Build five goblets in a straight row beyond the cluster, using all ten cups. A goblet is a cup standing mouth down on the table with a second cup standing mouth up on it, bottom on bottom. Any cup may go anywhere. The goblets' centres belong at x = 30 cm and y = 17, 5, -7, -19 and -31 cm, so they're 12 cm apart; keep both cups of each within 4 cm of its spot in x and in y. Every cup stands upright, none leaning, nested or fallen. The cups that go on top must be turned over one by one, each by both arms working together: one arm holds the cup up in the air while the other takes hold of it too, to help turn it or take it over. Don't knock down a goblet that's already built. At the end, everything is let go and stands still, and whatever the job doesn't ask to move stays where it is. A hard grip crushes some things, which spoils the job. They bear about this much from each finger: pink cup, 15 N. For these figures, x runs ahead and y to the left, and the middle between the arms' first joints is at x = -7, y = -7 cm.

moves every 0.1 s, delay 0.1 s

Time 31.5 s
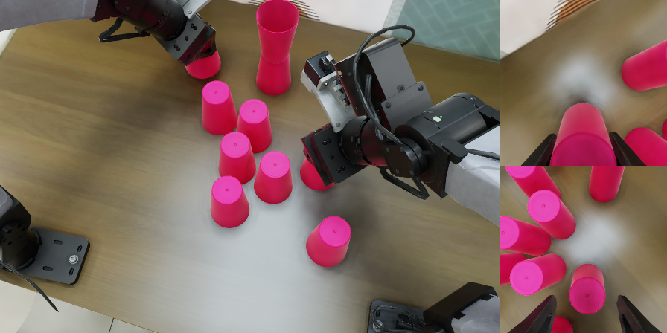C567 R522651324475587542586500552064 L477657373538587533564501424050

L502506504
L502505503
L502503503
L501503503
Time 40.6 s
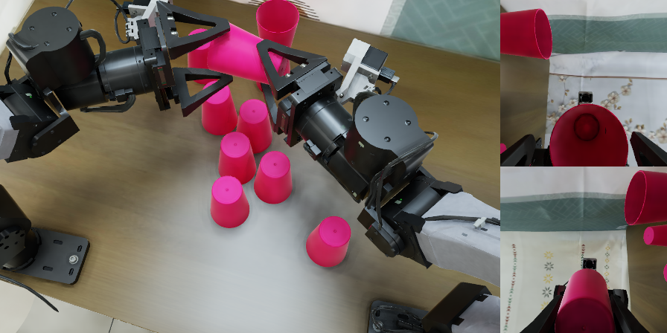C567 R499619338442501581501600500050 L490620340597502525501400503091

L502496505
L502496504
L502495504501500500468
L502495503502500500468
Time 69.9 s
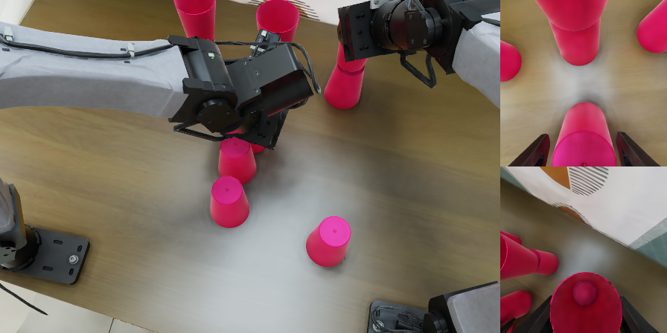C567 R535637362484578561597501524068 L497662341517588545592502462060

R502505498499500500517 L502500500500500499492
R502504498
R502504498
R502504497
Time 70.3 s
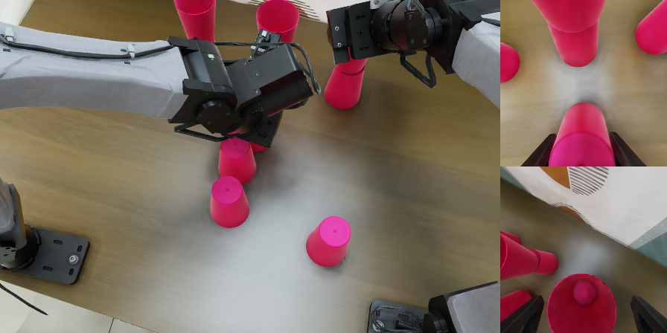C567 R535637362484578561597501524091 L498662341518587545592501462049

R502502491
R504499485498499499500
R506493472497495499500 L498496499
R507485460497492498500 L497492498
R508481449496490498500 L496488498
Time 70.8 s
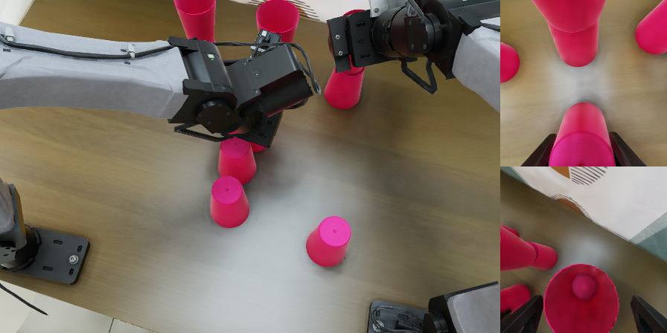C567 R536639360485579559597500525091 L498662341518587545592501462049

R505486459496492499500 L496488498
R504494457494491498500 L493481499501501499500
R504501452492490498500 L489474500502502499500
R505502443491488497500 L485467501503503498500
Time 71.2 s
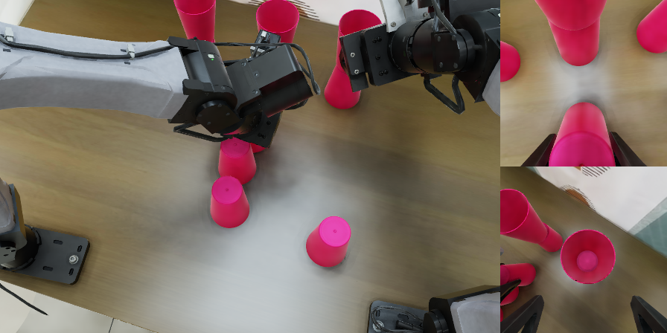C567 R538633349482580557594498533091 L497661341517588545592501462049

R504497451493490498500 L485468501503503498500
R503499452493489498472 L477467505503502499500
R502506449492487498472 L471467508
R503510442490486497485 L463464511
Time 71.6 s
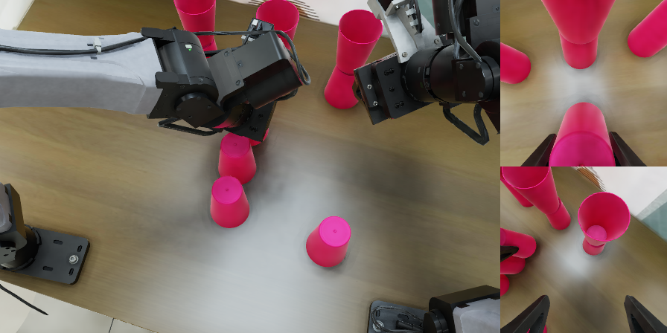C567 R539633337480583551591496542072 L495654340521586547591499460049

R502507451492488498500 L468468510
R499508452492487498500 L465474511
R496513450490486497500 L461481513499503502500
R495517444489484497500 L454482517498503502500
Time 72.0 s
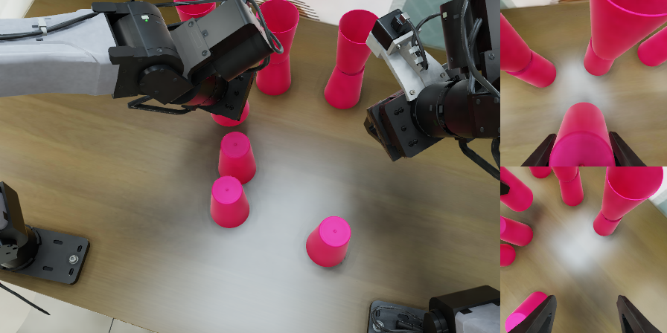C567 R540635325478587545586495551064 L486646345521585549592500461049

R494513453491487498500 L464483512498503501500
R489514454491487498500 L470488511499504500500
R483517455491486497500 L471496511498505500500
R479521451490485497500 L465500515498504500500
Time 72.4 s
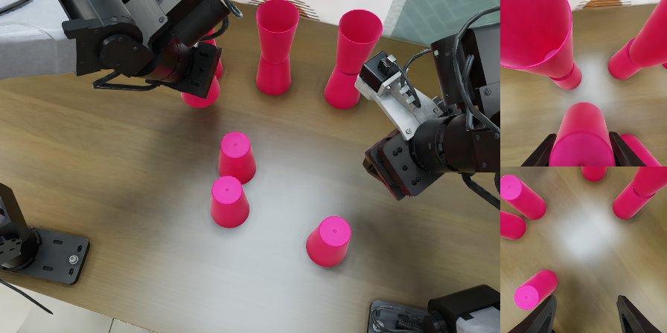C567 R537639313476590536578496562064 L475644351518586548593502462049

R487518459492490497500 L474495515500504498500
R489516465493496497500 L479493517501505496500
R488517469495499497500 L479494520502506495500
R484519467495499497500 L473497526502505494500
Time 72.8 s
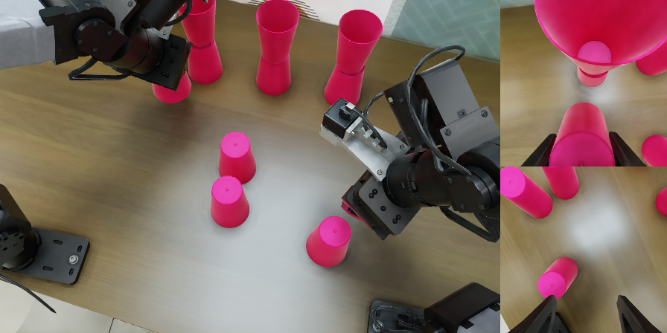C567 R530645303473593526567499574064 L464648357515588546593504463049

R490514476497502498500 L481495520503505494500
R493508487499505500500 L488496523504507494500
R494504495501506501500 L490498527504507494500
R493504495501505501500 L487502532504506494500
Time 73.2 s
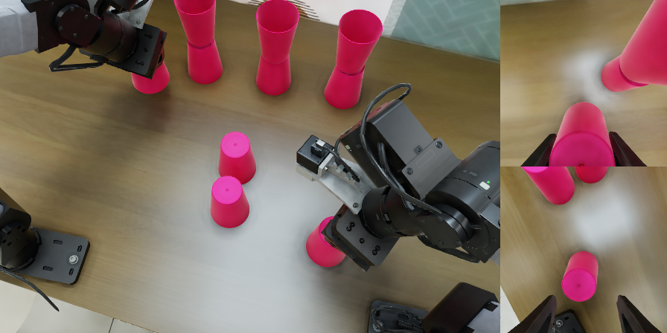C567 R525650295474595520564501577064 L455651364515588545593503463049

R494504495501504501500 L489503529503505495500
R497503497501505500500 L495507524502507496500
R500502498501504500500 L499505522502507496500
R501502499501504500500 L499504521503506496500
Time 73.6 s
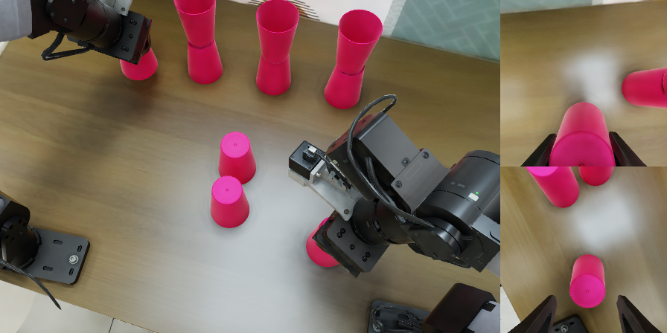C567 R523650294474594521565501576064 L449654372515588546593503463049

R502502499500503500500 L499502519503505496500
R502502499 L500500517503504495500
R501501498 L501499515503504496500
R501501499 L501498513503504496500
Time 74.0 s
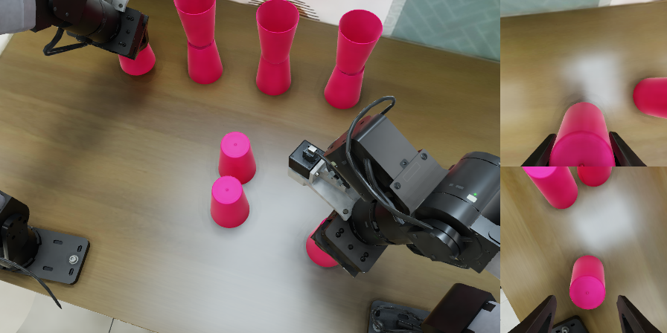C567 R523651294474594521566501575064 L448657376516587546593502462049

L502497511502504496500
L502497511502503496500
L502498512502503496500
L503497512503503496500
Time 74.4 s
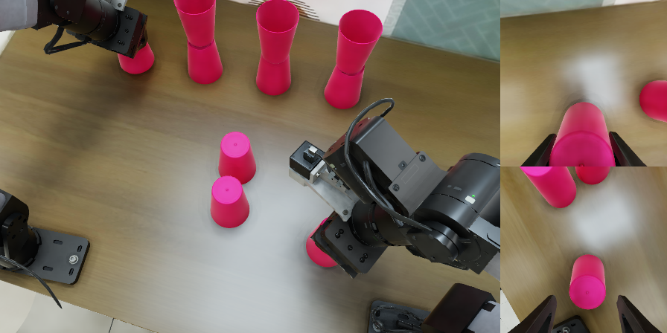C567 R523651294475594521567501574064 L447659378517588545592502461049

L503494511503503496500
L504492509503503496500
L504491508503503496500
L504491507503502496500
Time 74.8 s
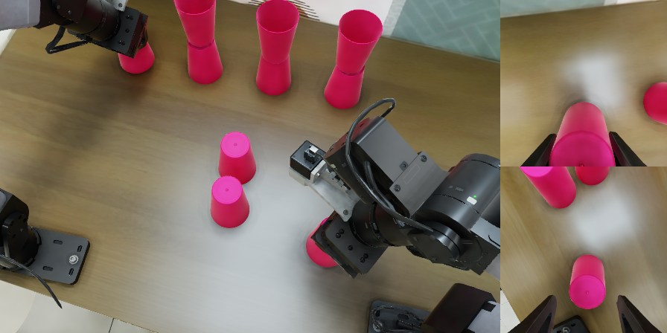C567 R523651294475594522567501574064 L447660379517588545592503461049

L504491507503502496500
L504491507502502496500
L503492506502502496500
L503492505502502497500
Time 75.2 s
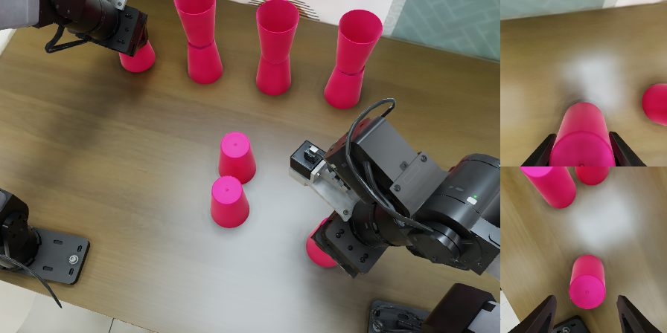C567 R523651294475594522567501574064 L447660380518587545592501460049

L504493505502501498500
L503493504
L502494504
L502495503
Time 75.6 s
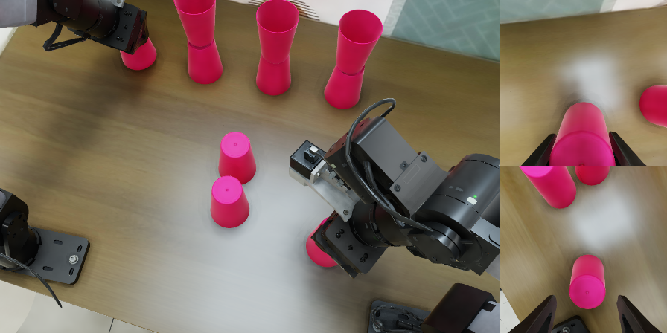C567 R523651294475594522567501574064 L447659380520587546591500459049

L501497501
hold
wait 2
R500509500 L500502499
R499519502 L500504499
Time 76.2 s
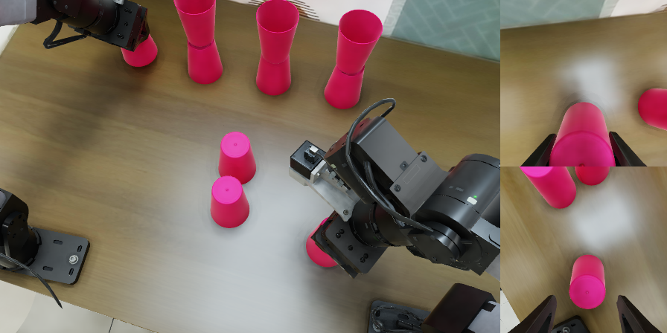C567 R523651294475594522567501574064 L448658381521586546591500459049

R499530502 L499508499498500501500
R497534504 L499512498497500502500
R495525506 L499513497496500502500
R494513507 L499512498497500502500
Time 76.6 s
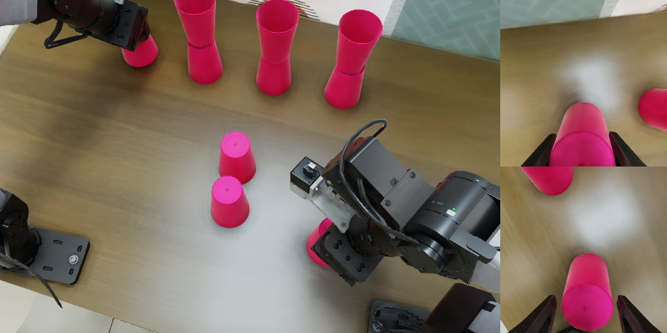C567 R524661292476595520567501574064 L448659381521586546591500459049

R493503508502500502500 L499509498
R495501506 L499507498
R498503503 L499506498498500501520
R499503502 L499506498498500501520
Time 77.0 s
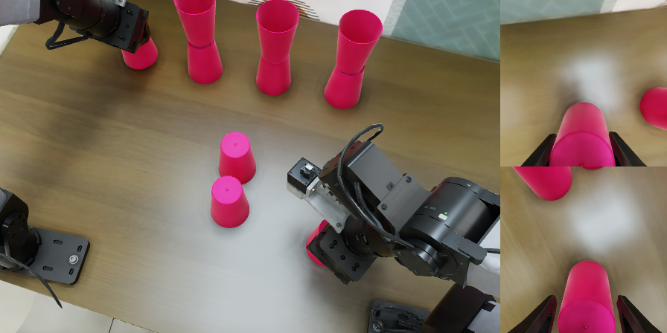C567 R523662294474594522567501574064 L448660381520587545591500459054

R500503502 L499507498498500501511
R500503501 L499506498
L499504499
L499503499
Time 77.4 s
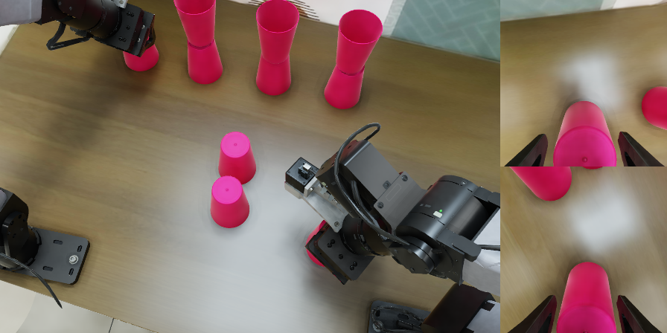C567 R522663294475594522567501574064 L448661381520587544591500459068

L499496497
L498490494
R501500500500500500484 L496477489499500499500
R501500500500500500484 L495463483499500497500
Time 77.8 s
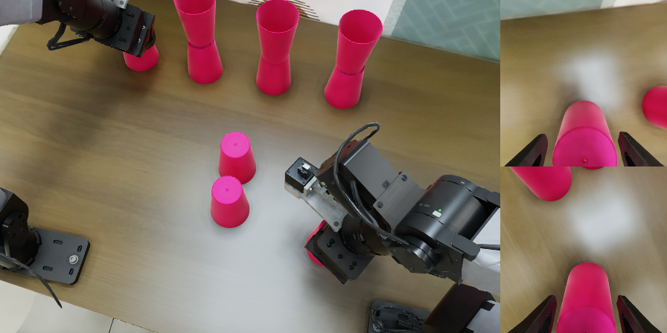C567 R522663294475594522567501575060 L447661381520588544591500459068

R500500500500500500491 L495458483499500496500
R500500500 L498454479497499490500
R500499500 L500457474493498485500
R500499499 L499469474492498486500
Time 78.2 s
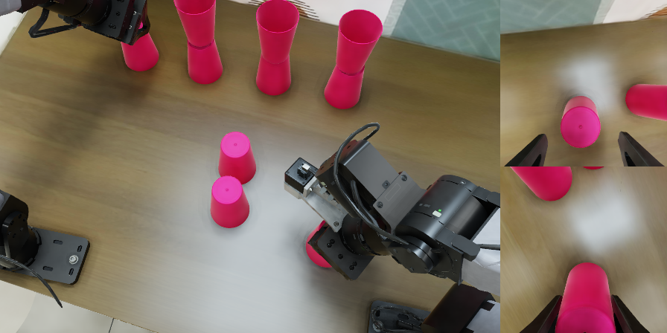C567 R522663294475594522566501575050 L447650378525586544591496458068

R501490499500502502500 L506473473491497481500
R502481499499503504500 L512477473489497477500
R500471503498507511500 L517477473488497473524
R497461507496510517500 L519477473488497471524
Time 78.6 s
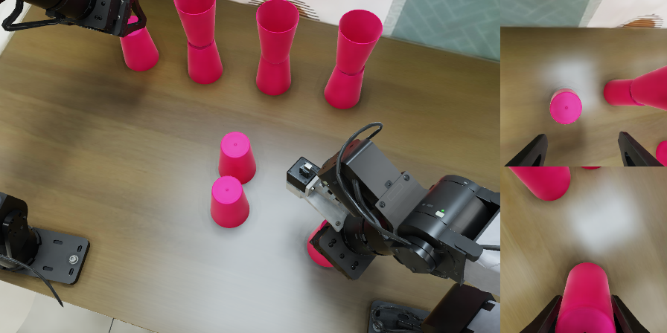C567 R523662295474594522568501573050 L449643373538584539589478461074

R490461511495511522500 L521477472488497470512
R484466512493511525500 L522479471487497470500
R480470512493510526500 L522482471487497470500
R476469515494511528500 L523481474488497469500
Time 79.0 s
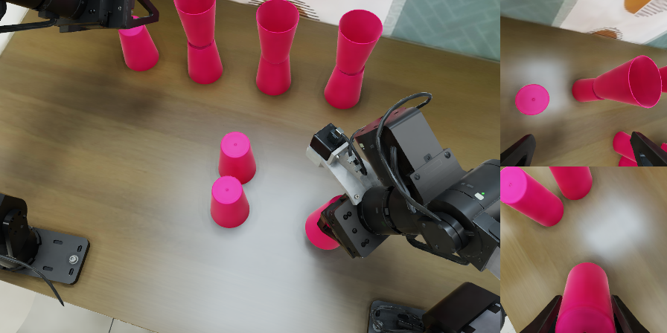C567 R523655299462589524576516563050 L455636367557575533581452467091

R472464521496512530500 L523479477488497468500
R472462524496513531500 L523477478489497468500
R472461526497513531500 L522475480490497468500
R472460527497513531500 L522474480490497468500
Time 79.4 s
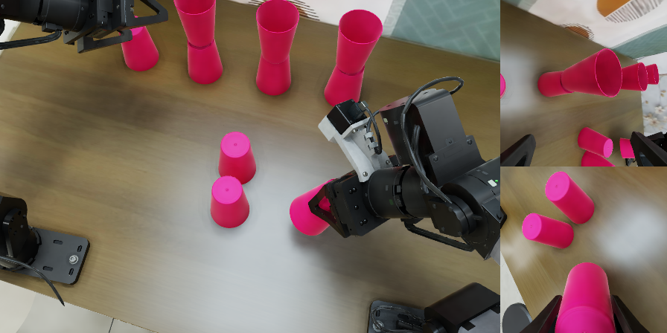C567 R520650304447581526579536550050 L461633361574561527567429477091

R472460527497513532500 L523472480491498468500
R473461527497513532500 L524471480491498468500
R474463527496513531500 L526470479492499468500
R476466525495513531500 L528468478492500467500
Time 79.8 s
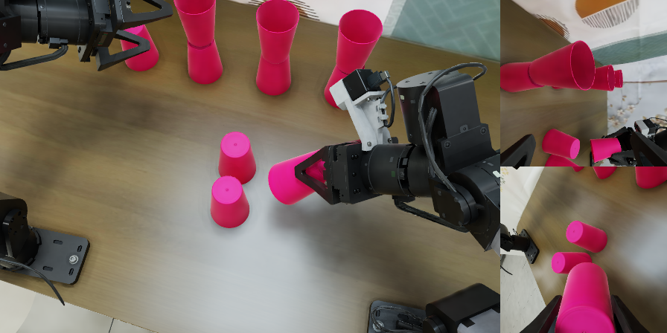C567 R515643311434568532575554538050 L465630358585544527549414487091

R477468525495513530500 L532467479493499467500
R479466525496513531500 L536466480493499467500
R479464527496513531500 L532467485495498470500
R479462527497513531500 L525468493496495473500
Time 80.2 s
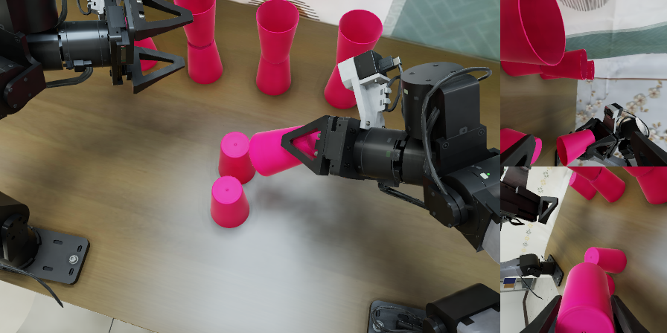C567 R510638319424550541562575522050 L477626349596520522521402499091

R479461527497513531500 L512476501498494481500
R480460526498514531500 L504482502499494487500
R481460525499513529500 L498486503501495492500
R484462524500513527500 L498493501500496495500
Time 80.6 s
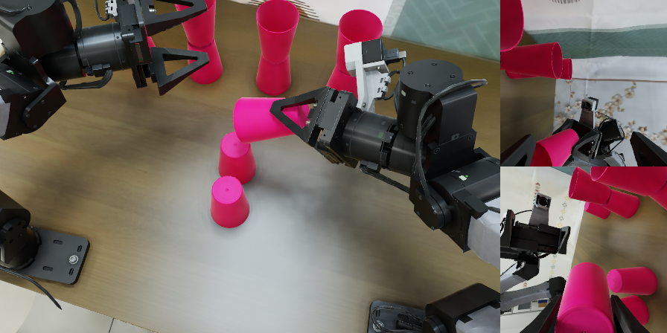C567 R505632327420534550544589509050 L482620348597505524505400502091

R488464522501512523500 L498498499499498497500
R490467518501511521500 L498500498499498498500
R492469515501510520500 L498500498
R493473512501509518500 L499499498
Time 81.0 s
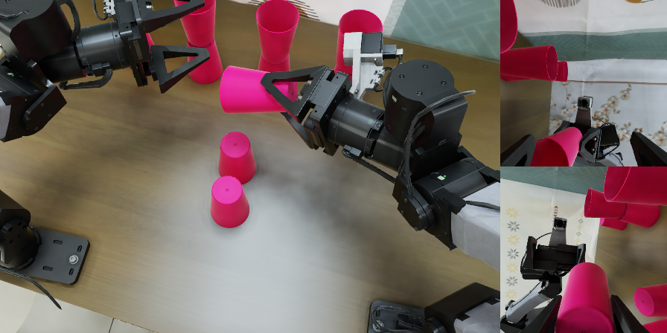C567 R502627332421521558527596503050 L482619348597503526502400503091

R494476511501508517500 L499497499
R495479508502506513500 L499496499
R495479508502507515500 L499497499
R495479507501508517500 L499498499
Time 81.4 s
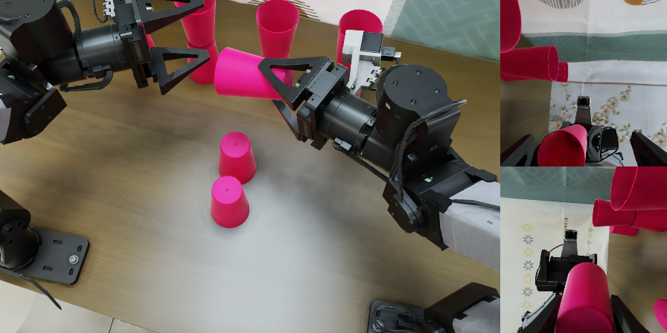C567 R500624335424513563517599499050 L482619348596503526502400503091

R495480506501508516500
R497480505502506513500
R499479504503505511500
R499482503503503508500
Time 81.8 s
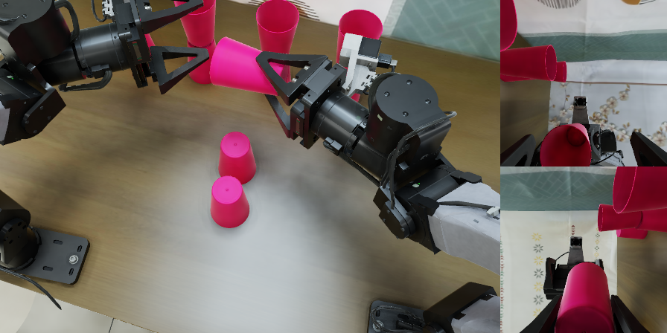C567 R500623337427508568507600496050 L482619348596502526501400502091

R498486501503502506500
R497488500503501505500
R497489500503500505500
R498491500502500504500
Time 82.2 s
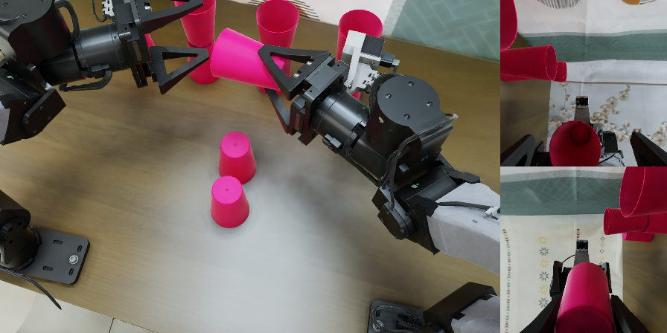C567 R500621337428504570503600498050 L482619348596502526501400502091

R499494500
R499496499
hold
hold
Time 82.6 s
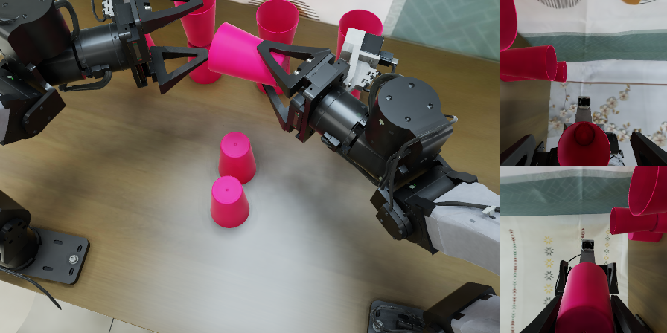C567 R499619337428501570500600499050 L482619348596502526501400502091

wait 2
L505500496
L509500492
L517500486
L522500482
L519501487
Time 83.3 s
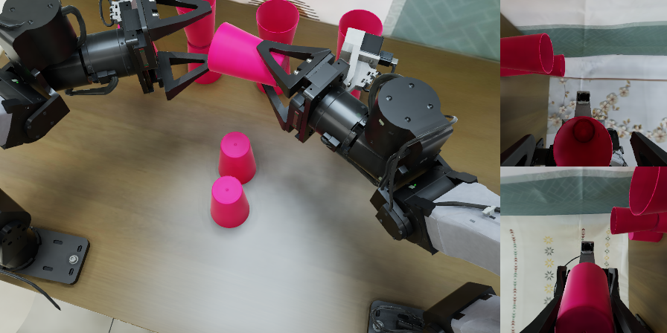C567 R499619337428501570500600499050 L486618344597501523501400502091

L513502494500495500500
L506503503499494501500
L502503505499495501500
L501502506500496501500
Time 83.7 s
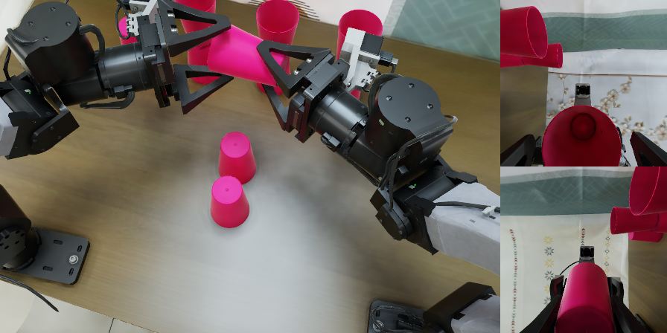C567 R499619337428501570500600499050 L490618340597501523501400502091

L501502505500497501500
L501502504
L501502503
L501502503500499501468
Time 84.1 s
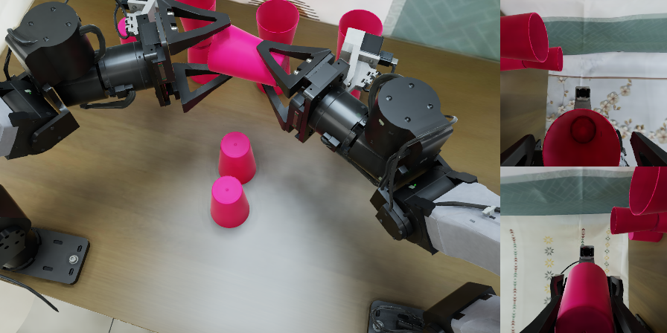C567 R499619337428501570500600499050 L490618341597501525501400502091

L501502502500499501468
L501502501499500501483
L501501501
L501501501
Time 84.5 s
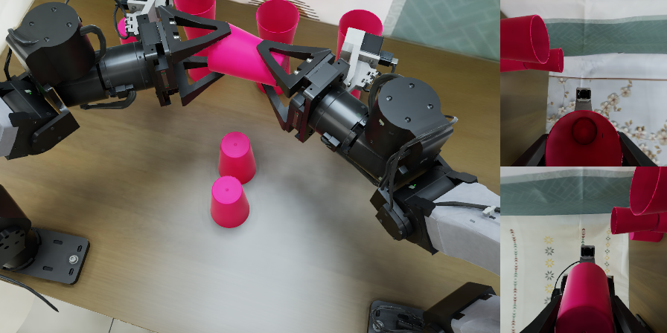C567 R499619337428501570500600499050 L490619341597502526501400502061

L501501501
L501501501
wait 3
R500500500500500500540 L500500501
R500500500500500500540 L499500502
R503500498501499499524 L489498509502500503500
R506500496 L479494516505500505500
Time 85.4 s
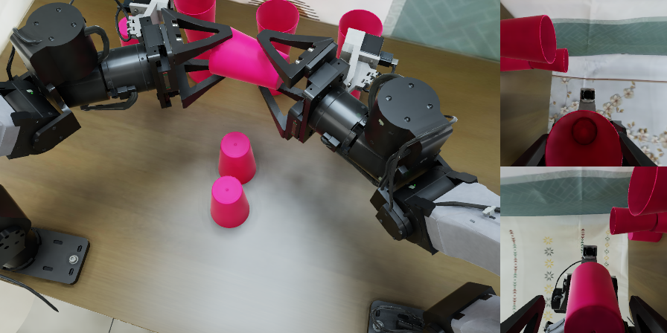C567 R499619337429501570500600499089 L490621341596505526504400504061

R516503490502497493500 L470492520509500511500
R524508484503494488500 L467488516512503516500
R519516482505490481500 L471489507514505520500
R507524480505487476500 L474496501513507524500
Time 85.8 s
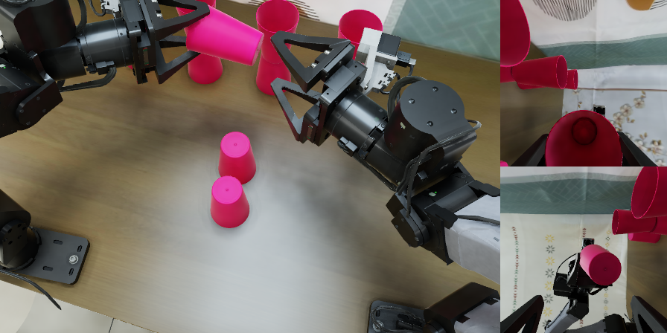C567 R505617334428501570504600503091 L481619351593514533516401498061

R493534480503484472472 L475505498511507526500
R488534482504484471472 L474508498510506527500
R487526484506484472485 L472507499510505527500
R485518484509484473500 L472506499510504527500
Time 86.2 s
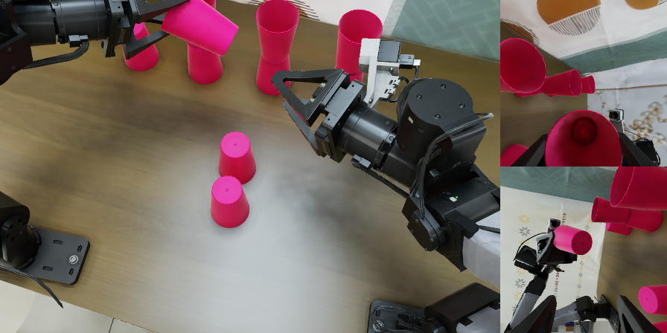C567 R505625330423516562525597505064 L475618355589530534537408486061

R484517484510484473500 L471506502511503527500
R485519485509484473500 L470508505511502527500
R487521487509485473500 L469510507510501528500
R489522490508487472500 L468510508510500528500
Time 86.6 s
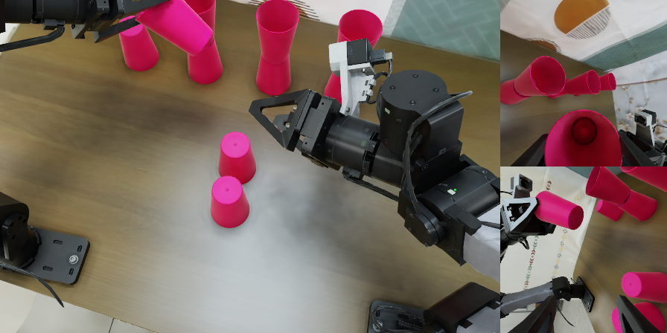C567 R500629324420531551545587518064 L468617356581547536557422474061

R490525490508488472500 L468507509511500528500
R491525491508488472500 L467506510511499527500
R492525492509488471500 L467507514511499527500
R492524493509488471500 L468509517512499527500
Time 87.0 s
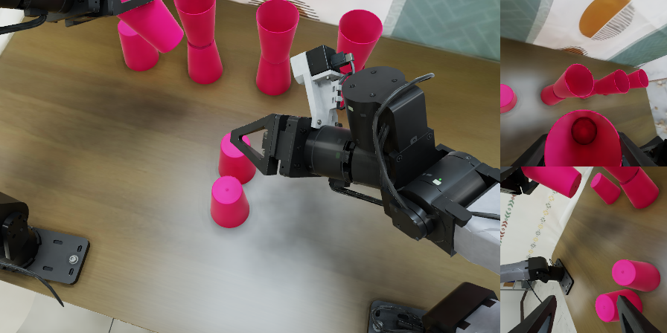C567 R495634319422547542561573532064 L460618360566562542575443465061

R493522494509489473500 L471515526511499526500
R495521496508490475500 L475519533511498524500
R498518498507493479500 L479517533510498520500
R498517499507493479500 L483514534511498518500
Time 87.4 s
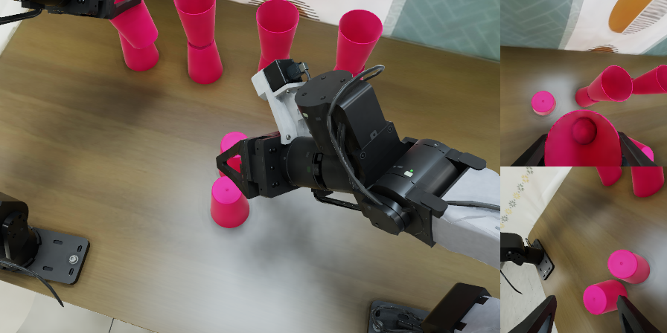C567 R491640314430562536571554545064 L453623366549573548586468461061

R497515498506493481500 L486507535513499515500
R496514499506493482500 L489505534513499513500
R498511501505495485500 L492501528512499509500
R498512501505495484500 L494498524511498507500
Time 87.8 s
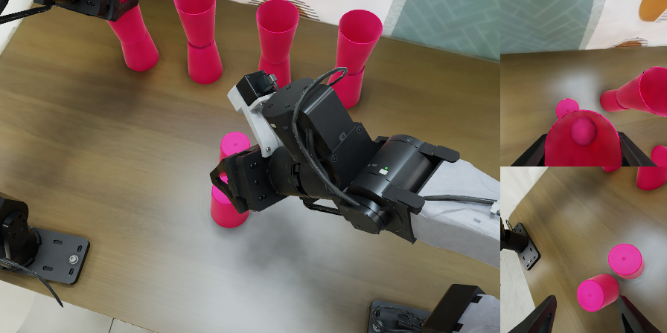C567 R489644312440572534575537554064 L449631374534578552590489458061

R497512500505494483500 L496498520509498505500
R496513499505494483500 L498501517508499505500
R498511500504495486500 L498500514506499503500
R500510501504495485500 L499498510505499501500
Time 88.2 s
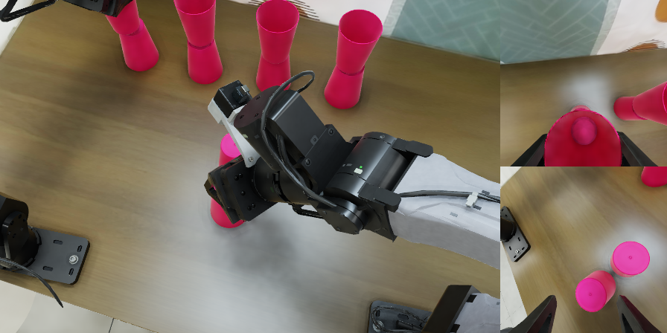C567 R488647310447578534576526560064 L447632379527577557591498459061

R500510502505494484500 L501497507504499499500
R498510501505493482500 L501497506504499499500
R500510501504495485500 L502497506504499498500
R501510502504495485500 L502497505503499498500
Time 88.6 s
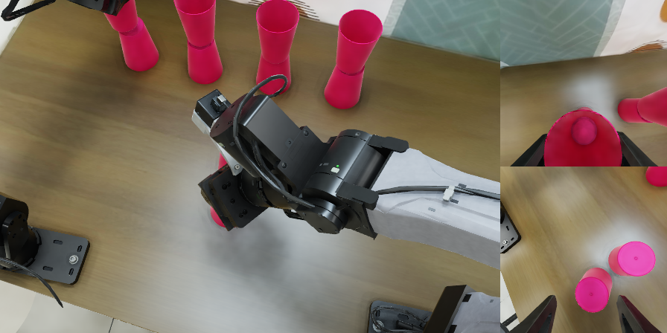C567 R486649309454582534574514566064 L447632380526577559591500459061

R503509502504495484500 L502499504
R502508503504496486500
R503507503502497490500 L500502500
R504506504501499492500 L500504499
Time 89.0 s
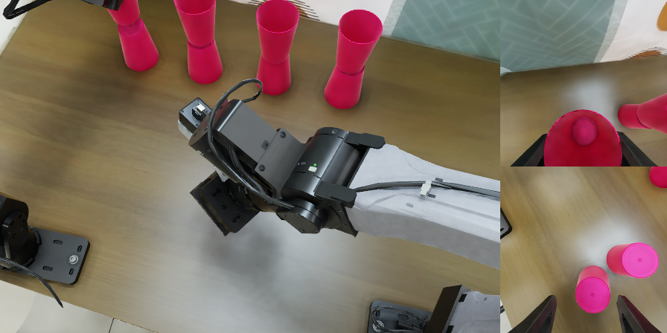C567 R486650308461585534572505570064 L448631381527574561591500459061

R503505504501500494500 L499504498
R502505505501500495500 L499502498
R501505504501500495500 L500501499
R501504503500500496500
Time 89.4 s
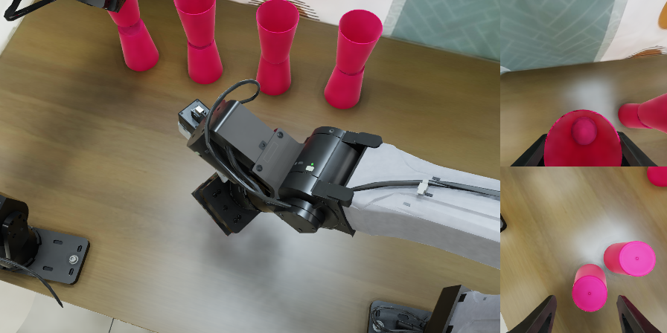C567 R486650309463586535572502570064 L447631381527575561591500459061

R501502502
hold
hold
hold
